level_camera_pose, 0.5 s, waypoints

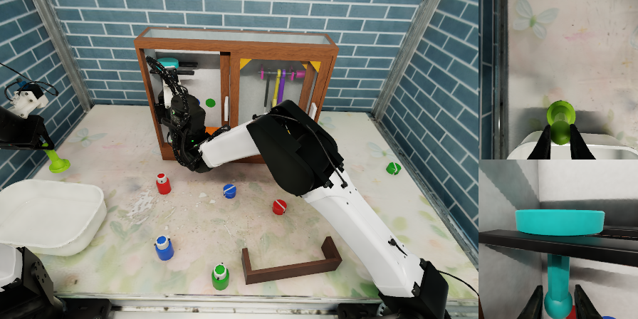R -174 315 614, -32 -20 93, 95 -2 32, 31. L -450 383 449, 5 89 46, 100 -5 -1, 21. Camera 522, 2 68 74, 100 -3 0
R457579403468480593595498532031 L387596362505589546600495499021

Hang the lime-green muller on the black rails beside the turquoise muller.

R462577387468494595595501532032 L388588364501584554600500498000
